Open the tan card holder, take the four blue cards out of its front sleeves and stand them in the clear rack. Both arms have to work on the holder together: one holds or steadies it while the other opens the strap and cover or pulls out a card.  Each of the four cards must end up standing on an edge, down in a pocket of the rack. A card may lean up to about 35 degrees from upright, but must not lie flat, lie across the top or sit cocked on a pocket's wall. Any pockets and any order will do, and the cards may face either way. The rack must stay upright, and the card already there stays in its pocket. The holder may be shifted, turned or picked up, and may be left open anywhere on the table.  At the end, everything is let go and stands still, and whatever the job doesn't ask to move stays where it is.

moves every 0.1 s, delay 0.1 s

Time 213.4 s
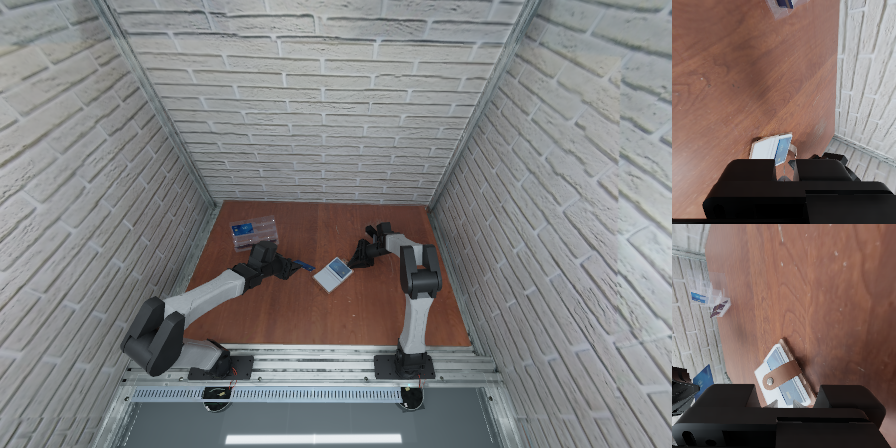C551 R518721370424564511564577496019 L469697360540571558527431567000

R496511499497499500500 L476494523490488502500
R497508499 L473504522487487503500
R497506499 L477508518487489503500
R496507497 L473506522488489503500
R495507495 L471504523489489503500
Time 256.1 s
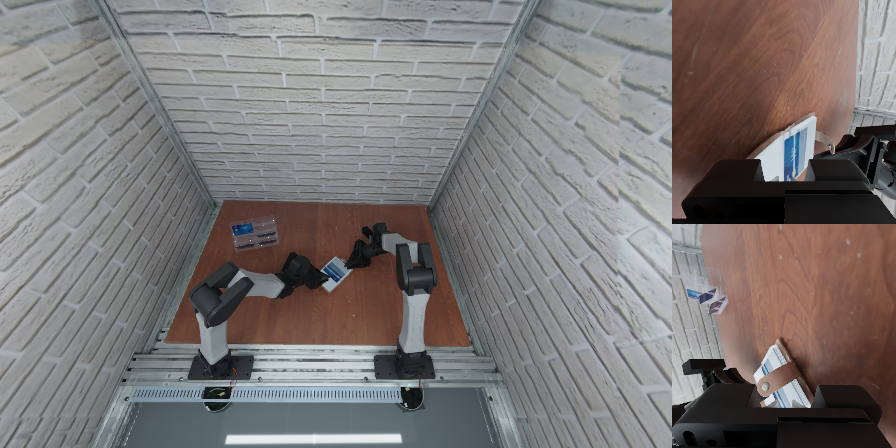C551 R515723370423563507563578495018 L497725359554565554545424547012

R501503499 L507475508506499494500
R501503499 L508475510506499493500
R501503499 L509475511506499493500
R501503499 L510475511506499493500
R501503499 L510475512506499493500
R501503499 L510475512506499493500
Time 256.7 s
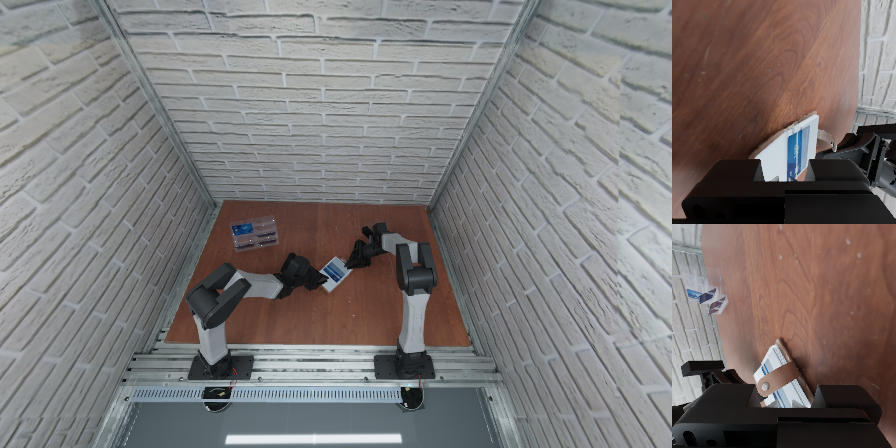C551 R515723370423563507563578495018 L497725358553566553546425547012

R501503500 L510476511506499493500
R501503499 L510477511506499493500
R501503499 L509480511506499494500
R501503499 L509483510505499494500
R501503499 L508486509504499495500
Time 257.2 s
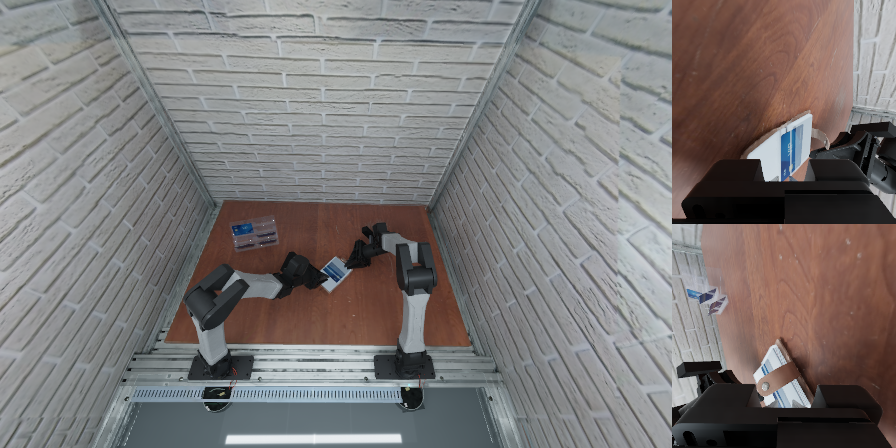C551 R515723370423563507563578495018 L497722359554563555544422545012

R501503499 L507488507503500496500
R501503499 L504492505502500497500
R501503499 L502497502
R501503499
R501503499 L499503499
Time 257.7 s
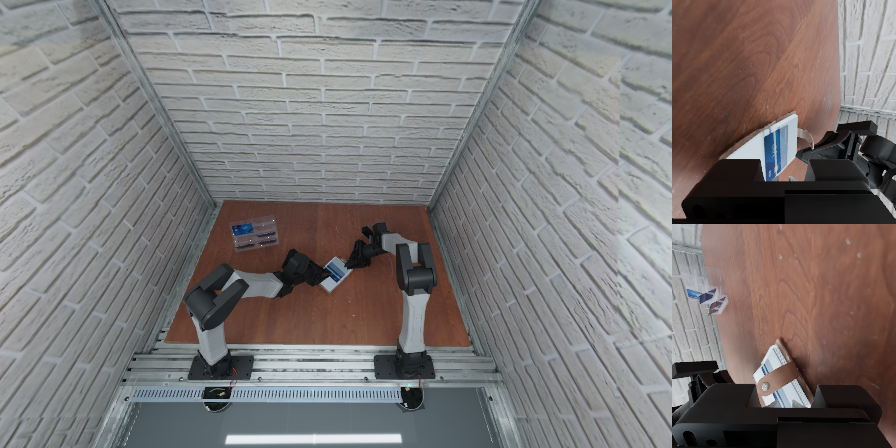C551 R515723370423563507563578495018 L499718361557559558540419543012

R501503500 L499503499
R501503499 L498503499
R501503499 L499503499
R501503499 L499503499
R501503499 L499503499
R501503499 L499503499
R501503499 L499503499
R501503500 L503501505
R501503499 L508500510501500500500
R501503499 L511500514
R501503499 L511506513
R501503499 L506515507
R501503499 L504520504497500503500
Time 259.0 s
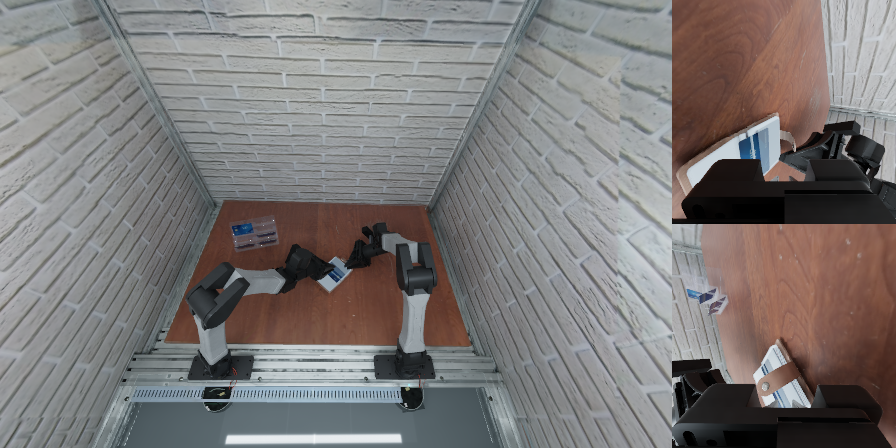C551 R515723370423563507563578495018 L504713366559554560537416539012

R501503499 L503521503497500503500
R501503500 L504520504497500503500
R501503499 L504516503497500503500
R501503499 L505515504498500502500
R501503499 L505517504498501503500
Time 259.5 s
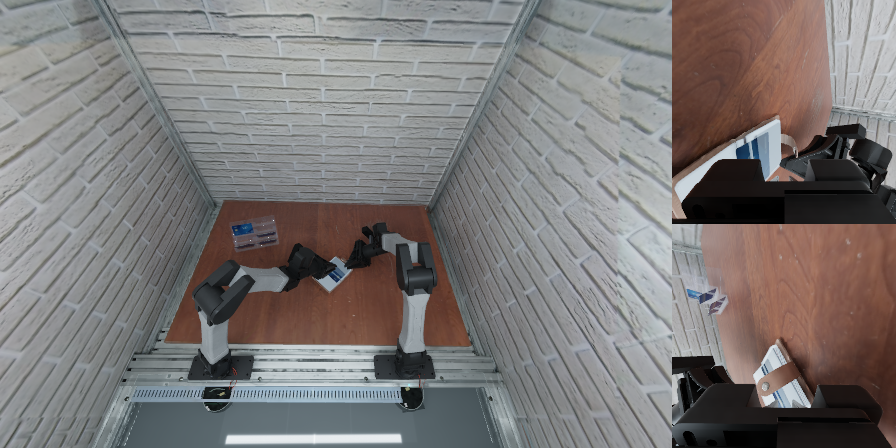C551 R515723370423563507563578495018 L505715368559554560537416539012

R501503499 L505521503497501503500
R501503499 L503521501497501503500
R501503499 L501518500497500503500
R501503499 L500515499498500503500
R501503499 L500514499498500502500
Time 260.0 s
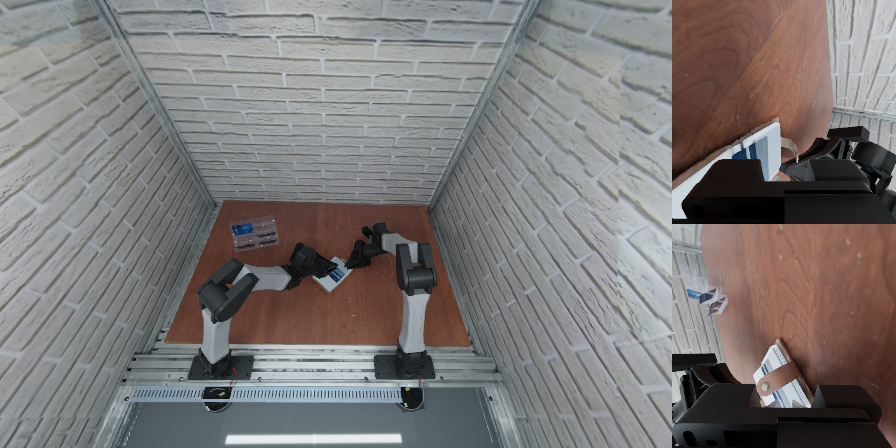C551 R515723370423563507563578495018 L506717369558555560538417540012

R501503500 L501514499498500502500
R501503499 L501514499498501502500
R501503499 L501512499
R501503499 L501506499
R501503499
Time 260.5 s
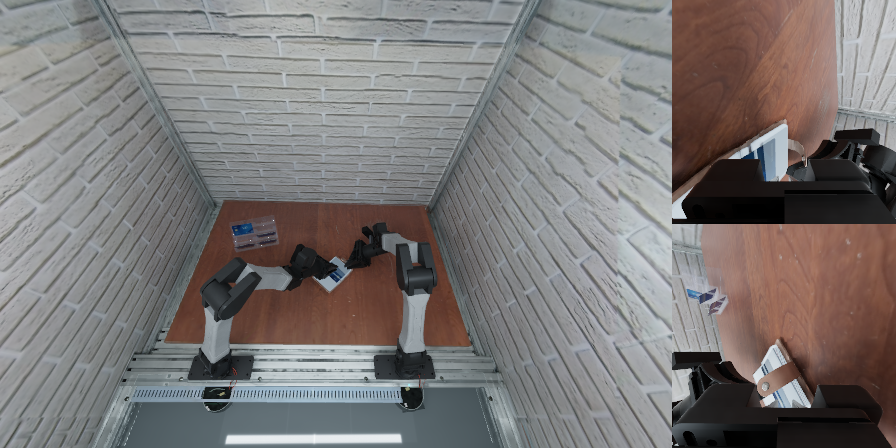C551 R515723370423563507563578495018 L506720369557558558540418542012

R501503499
R501503499
R501503499
R501503499
R501503499
R501503499 L499504498499500501500
R501503499 L499507498
R501503499 L498510497498500502500
R501503500 L497513497497500503500
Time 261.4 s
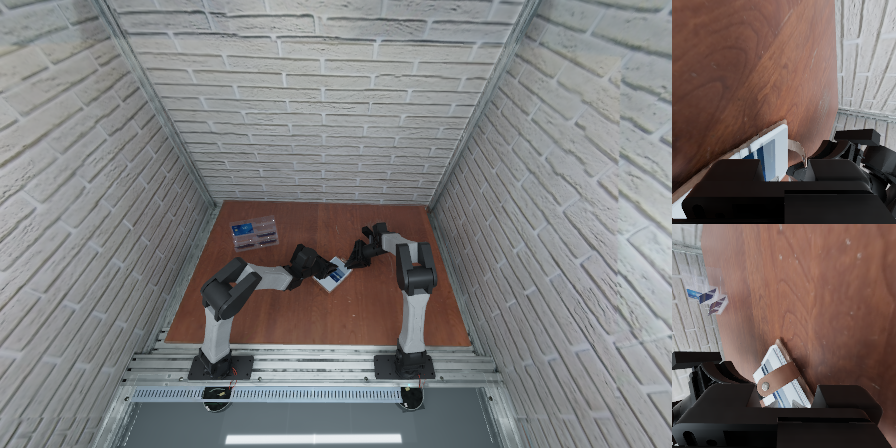C551 R515723370423563507563578495018 L506721369557558558540418542012

R501503499 L497515496497500503500
R501503499 L496516496497500503500
R501503499 L497513496497500503500
R501503499 L497509497
R501503499 L496507496
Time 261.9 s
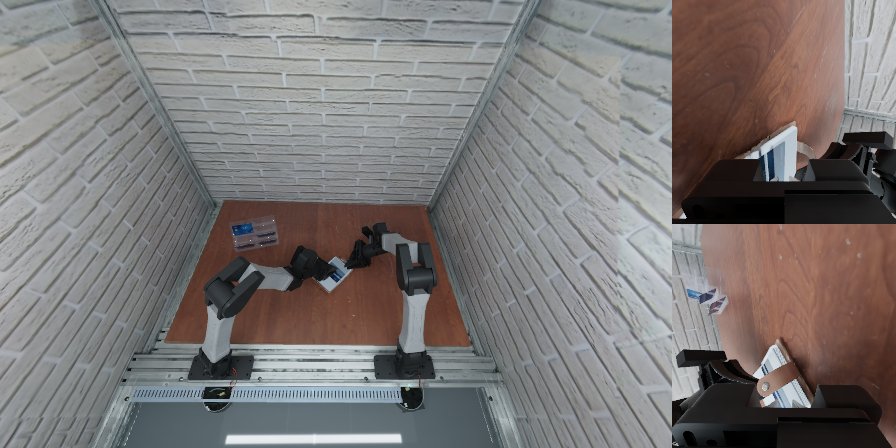C551 R515723370423563507563578495018 L506724369556560557541420543012

R501503499 L494507494
R501503499 L493508492498500502500
R501503499 L491509491497500503500
R501503499 L490509489497500503500
R501503499 L488510487497500503500
R501503499 L487511485497500503500
R501503499 L486510485497500503500
R501503500 L485510484496500504500
R501503500 L484511483495500505500
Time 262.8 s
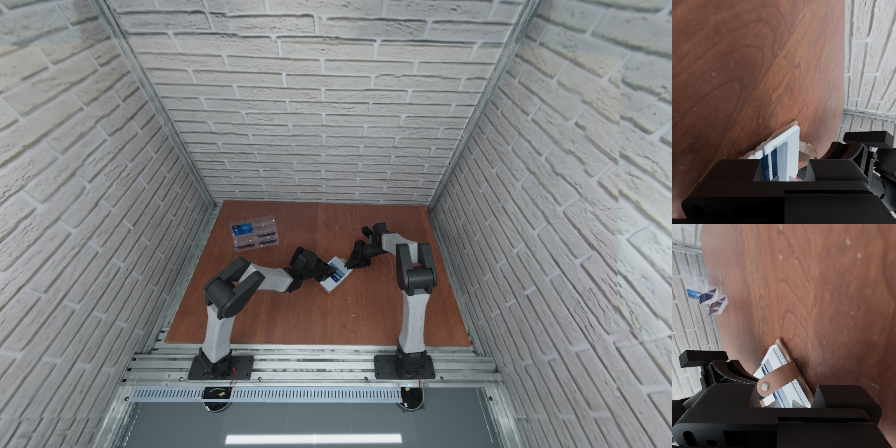C551 R515723370423563507563578495018 L505724368557559558540419543012

R501503499 L483511481495500505500
R501503499 L482511481494500505500
R501503499 L482511480494500505500
R501503499 L482511481494500505500
R501503499 L481511480494500505500
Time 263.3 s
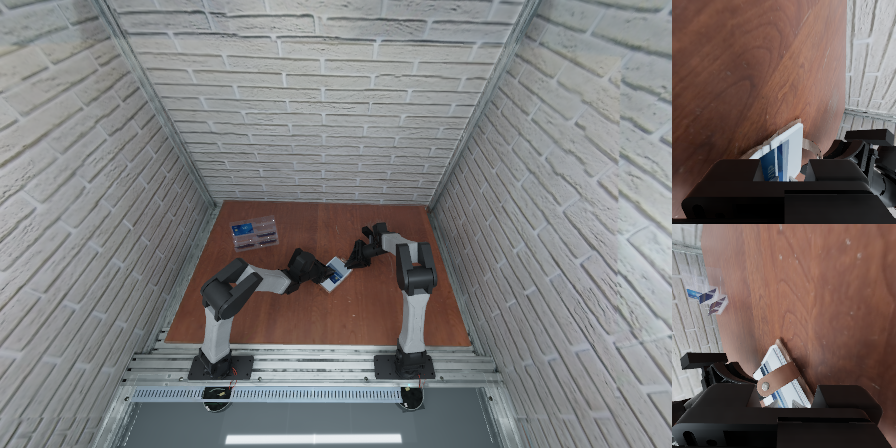C551 R515723370423563507563578495018 L503724366556560557541420543012

R501503499 L481511479494500505500
R501503499 L483511481495500505500
R501503500 L485511484495500505500
R501503500 L487509486495500505500
R501503500 L487509487495500505500
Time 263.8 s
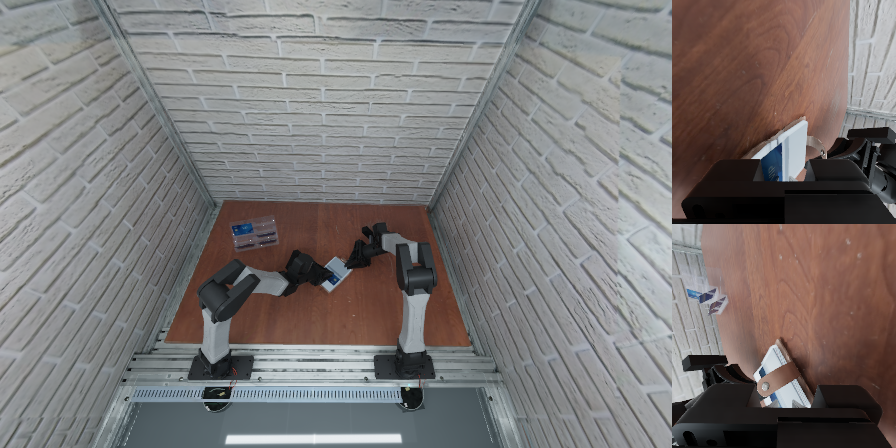C551 R515723370423563507563578495018 L501725364556560557541420544012

R501503499 L487509487495500505500
R501503499 L487509487495500505500
R501503499 L489509488496500504500
R501503499 L492507493497500503500
R501503499 L495507495498500502500
R501503499 L496507497498500502500
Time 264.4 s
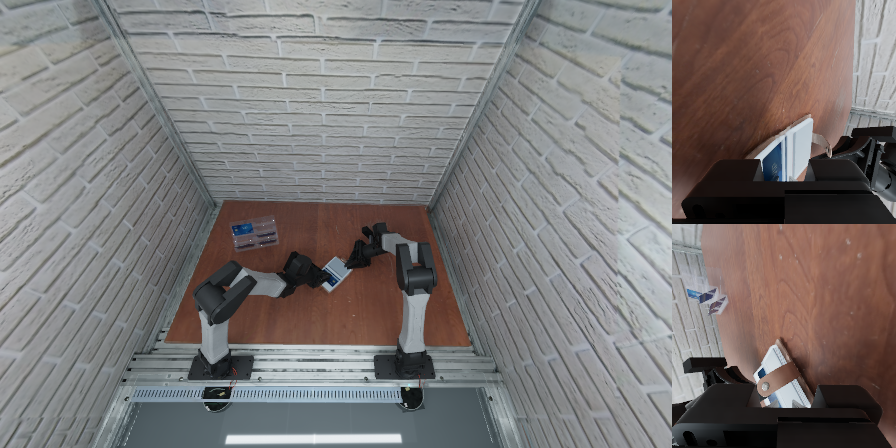C551 R515723370423563507563578495018 L499725361555563555543422546012

R501503499 L496507497
R501503499 L496507497
R501503499 L496507497
R501503499 L497507498
R501503499 L497507498
R501503499 L497506498
R501503499 L498506498
R501503499 L498506498
R501503499 L498506498
R501503499 L498506498
R501503499 L498506498
R501503499 L498506498
R501503500 L498506498
R501503499 L498506498
R501503499 L498505498
R501503499 L498505498
R501503499 L498505498
R501503500 L498505498
R501503499 L496505496
R501503499 L494504493
R501503499 L492504491
R501503499 L491502490498500502500
R501503499 L491502489498500502500
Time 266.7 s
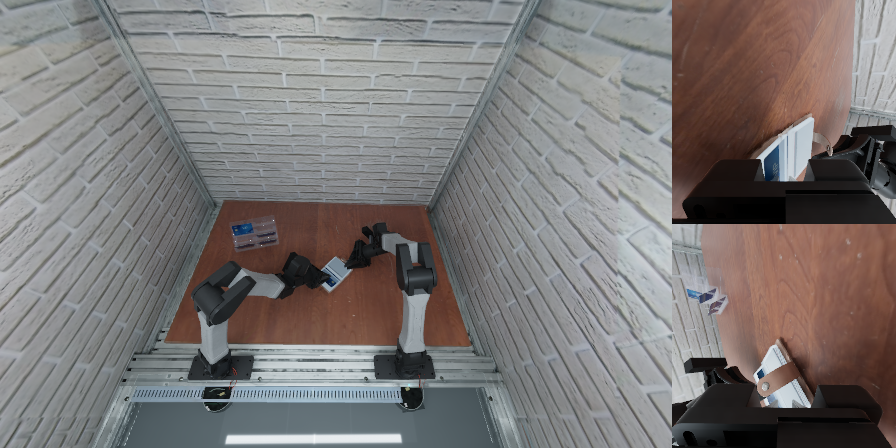C551 R515723370423563507563578495018 L498725360555562556542422545012

R501503499 L491502489497500502500
R501503499 L491502489497500502500
R501503499 L490502489497499502500
R501503499 L492502490498499502500
R501503499 L494503493498499502500
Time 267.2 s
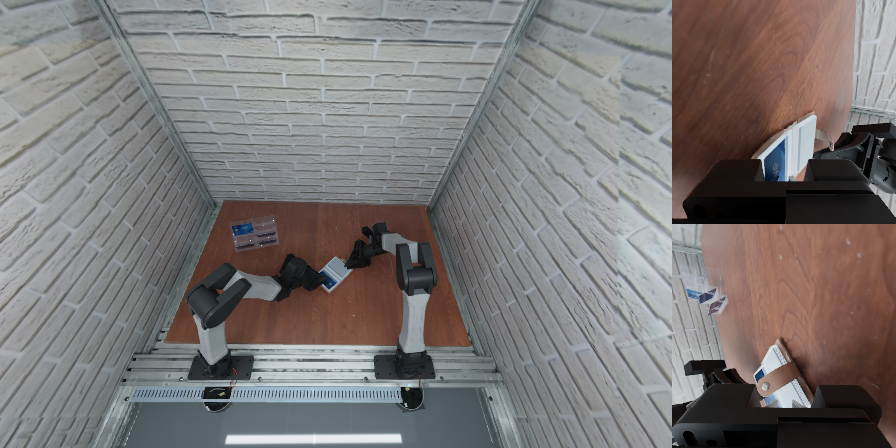C551 R515723370423563507563578495018 L495724357555563555543422546012

R502495499502501500500 L497503495498499502500
R504487498504501500500 L498503496
R502482494505501500500 L497503496
R500478491506500500500 L497503496498499502500
R490475480505497501500 L498503497
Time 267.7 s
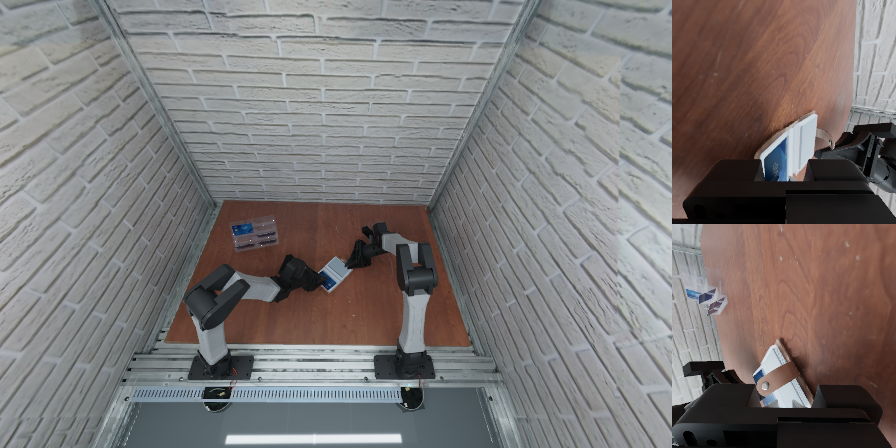C551 R517723370425566510566575498018 L495724357555563555543422546012

R478472470502493504500 L498503496
R475472470500493507500 L498503496
R468473468498491509500 L498503497
R465473467497490511500 L498503497
R469473470497491511500 L498503497
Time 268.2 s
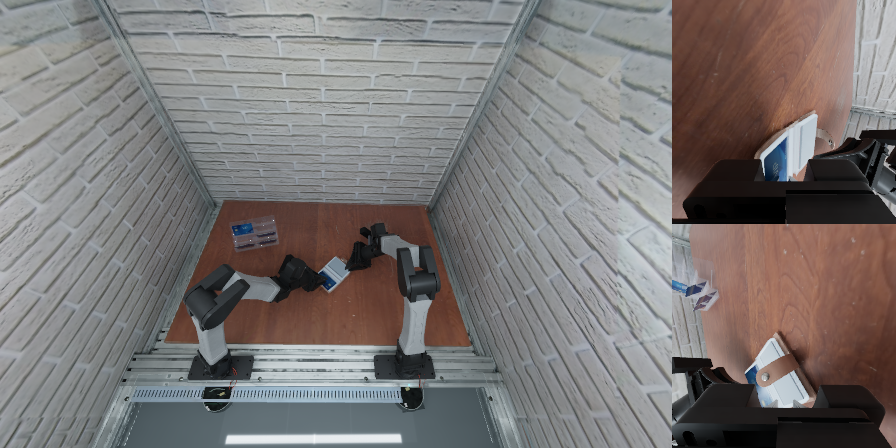C551 R515723367430571510571570504019 L495724357555563555543422546012

R468475470496491512500 L498503497
R470476470495492512500 L498503497
R470477470494492512500 L498503496
R473477472494493512500 L498503497
R475479474493494511500 L498503497
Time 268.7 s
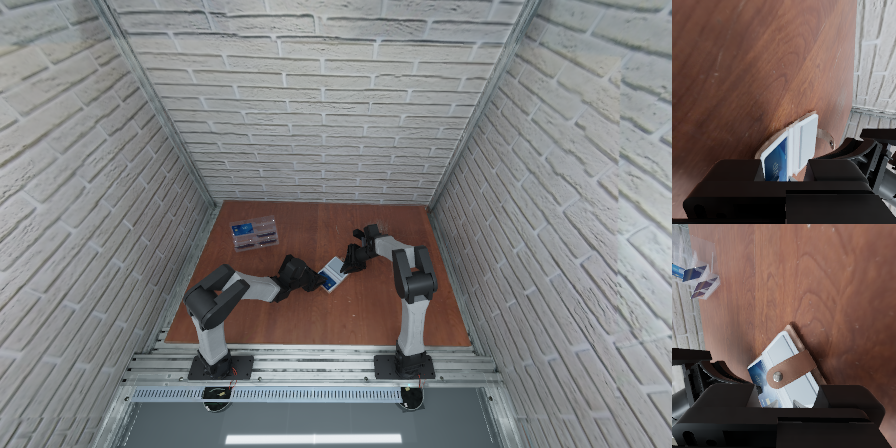C551 R511723364430571506571570508019 L495724357555563555543422546012

R476481475493494511500 L497503497
R477482476492495511500 L498503497
R477484476492495511500 L498503497
R476486476491494511500 L498503497
R477486476491495511500 L498503497
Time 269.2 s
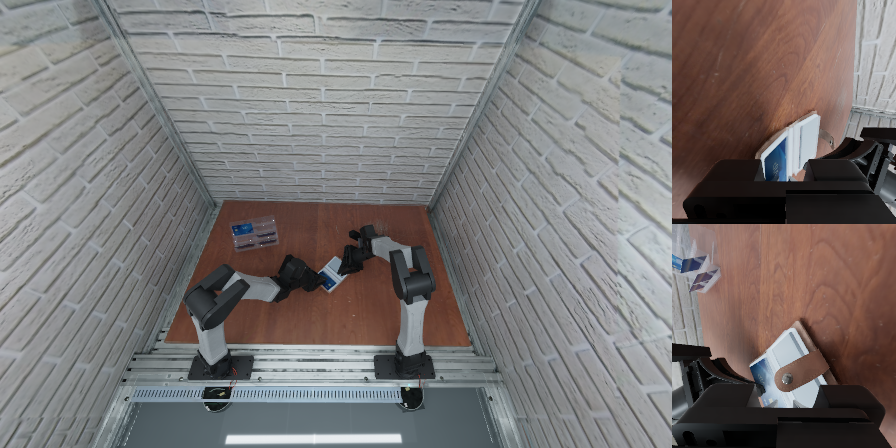C551 R508724362430571504571569510019 L495724357555563555543422546012

R479485477491495512500 L498503497
R480485478491496512500 L498503497
R480485479491496511500 L497503498
R481485479491496511500 L497503498
R481485479491496511500 L498503497
R481485479491496512500 L498503497
R482485480491496511500 L498503497
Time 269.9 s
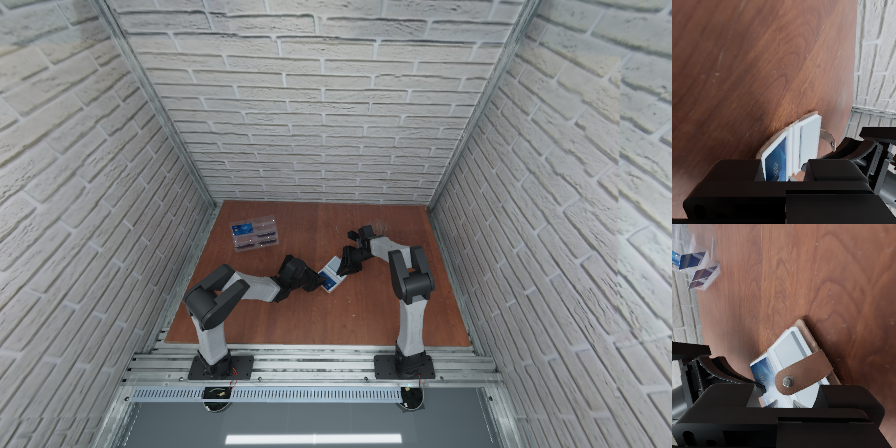C551 R506724361430571502571570511019 L495724357555563555543422546012

R485485482492497511500 L498503497
R490486486492499510500 L498503497
R494488489494499508500 L498503497
R496489492496499507500 L498503497
R497491496498499505500 L498503497
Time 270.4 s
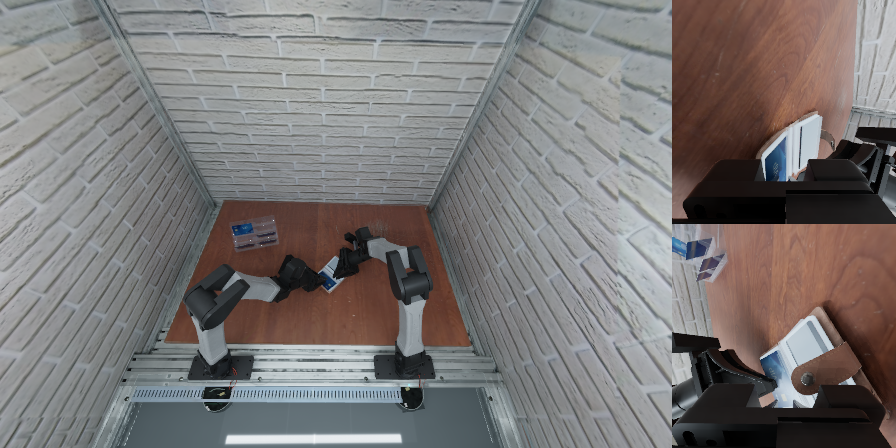C551 R503722357425566496566575508019 L495724357555563555543422546012

R498493498499500503500 L497503498
R499495500 L498503498
R500497501 L498503497
R501498502 L498503497
R501498502 L498503497
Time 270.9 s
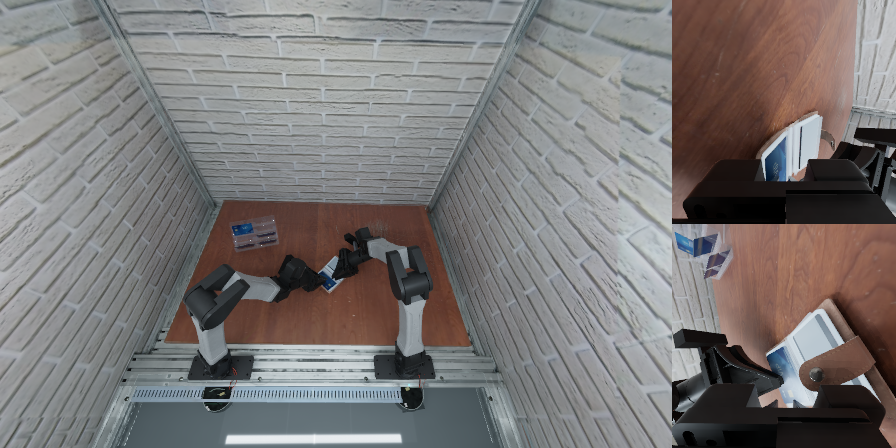C551 R502720356423564494563577506019 L495724357555563555543422546012

R501498502 L498503497
R500498502 L498503497
R500498502 L498503497
R500498502 L498503498
R501498502 L498503498
R501498502 L498503498
R500498502 L498503497
L498503497
L498503497
L498503498
L498503498
L498503497
R499505500500499499500 L498503497
R497509498498499499500 L498503497
R496512498498498499500 L498503498
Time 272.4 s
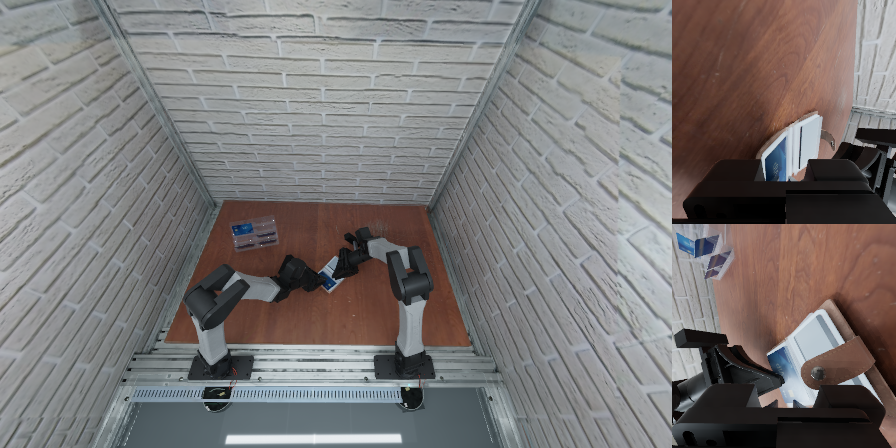C551 R502720356423564495564577507019 L495724357555563555543422546012

R496515498497498499500 L498503497
R495518498496498499500 L498503497
R495521498495498499500 L498503497
R495522499495498499500 L498503498
R495521501495499499500 L498503498
R496516502497499499500 L498503497
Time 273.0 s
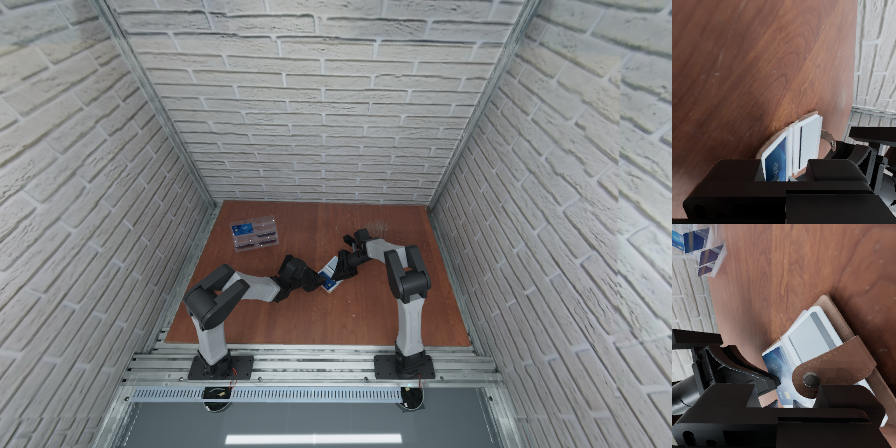C551 R502723355424565492564576505019 L495724357555563555543422546012

R496513502 L498503497
R496512502 L498503497
R496512502 L498503498
R496512502 L498503497
R496511502 L498503498
R497510501 L498498498499499501500
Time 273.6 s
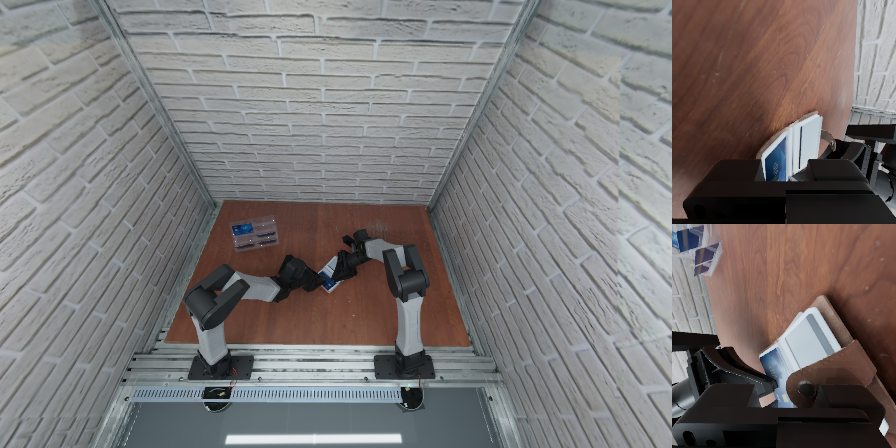C551 R501725355424565491565576504019 L495724357555563555543422546012

R498507501 L499493499500499500500
R499505501 L499493499
R499505501 L500490500502499499500
R500504500 L502487502503500498500
R500504501 L503484503504500497500
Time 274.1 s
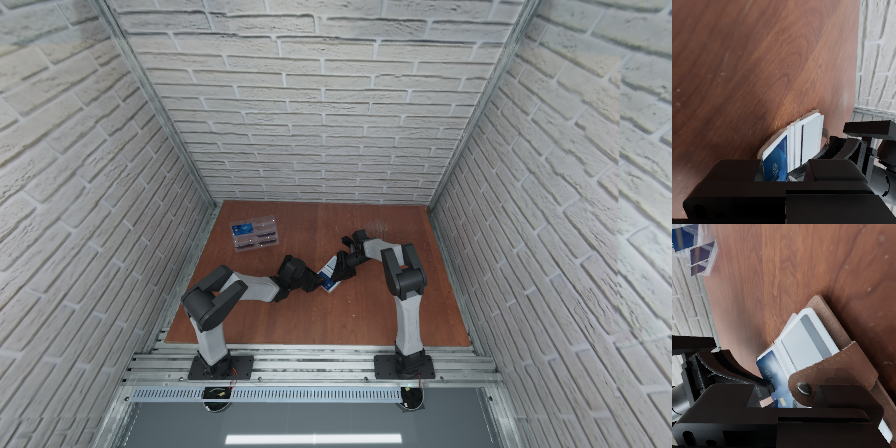C551 R500725355424564490564577503019 L494724356554564554544423547012

R501505501 L504482504504499497500
R502504501 L505479505505500496500
R502504501 L505477506506500496500
R502504501 L505476507506499495500
R502504501 L507477507506500495500
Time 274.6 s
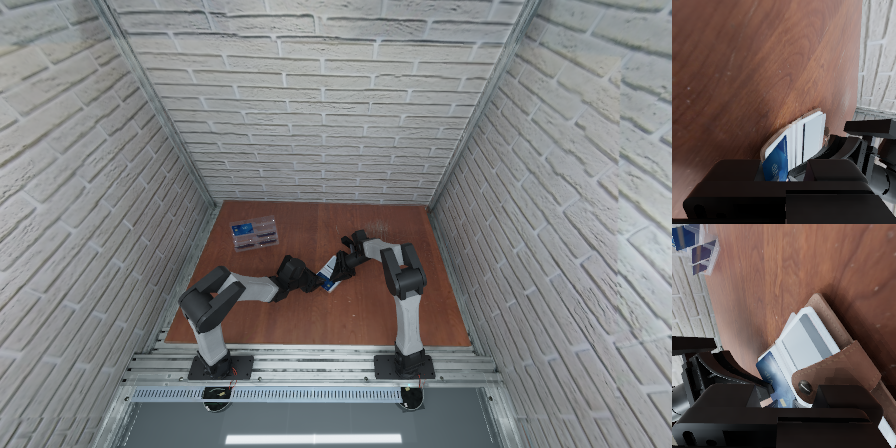C551 R500725355423563489563577503019 L493724355553566553545425548012

R503504501 L507477508507500495500
R503503500 L508477509507500495500
R503503500 L508477509507500494500
R503503500 L508477509507500494500
R503503500 L508477509507500494500
R503503500 L508478509507500495500
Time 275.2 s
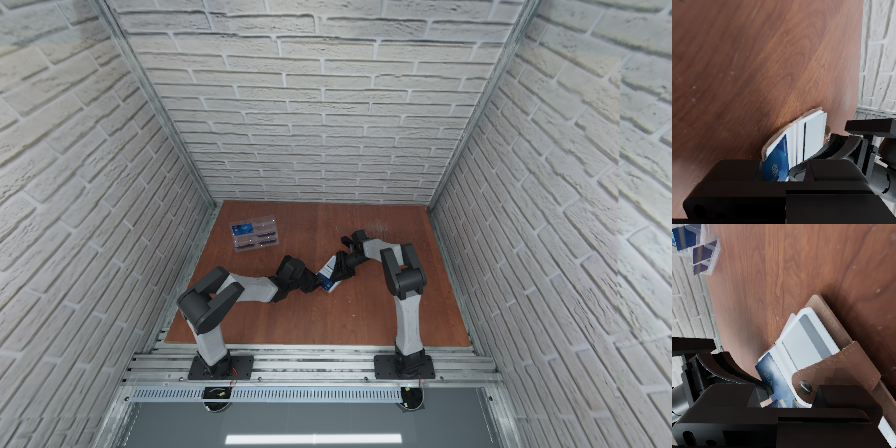C551 R500725355423563489563577504019 L493723355553566553545425548012

R502503500 L509478510507499494500
R502503499 L509479511507499494500
R502503499 L509480511506499494500
R502503499 L508481511506499494500
R502503499 L508482510506499494500
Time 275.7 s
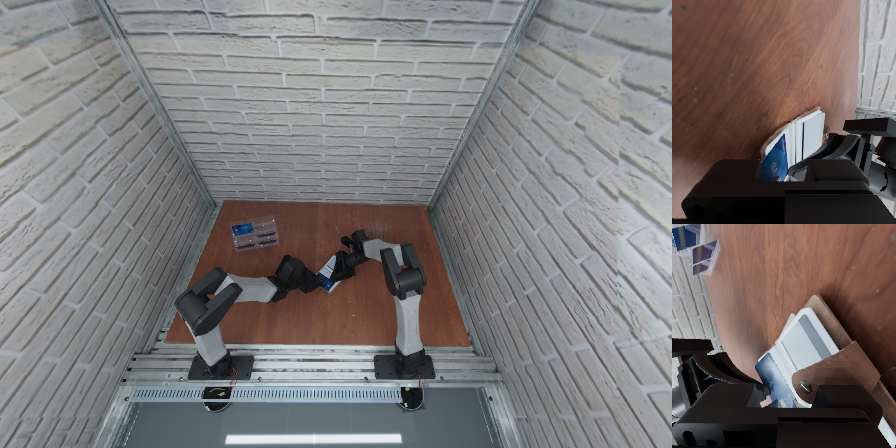C551 R500725355423563490563577504019 L493722355553566554545425548012

R502503499 L508484509505499494500
R502503499 L507487508504500495500
R501503499 L505491506503500497500
R501503499 L504494503
R501503499 L503496502
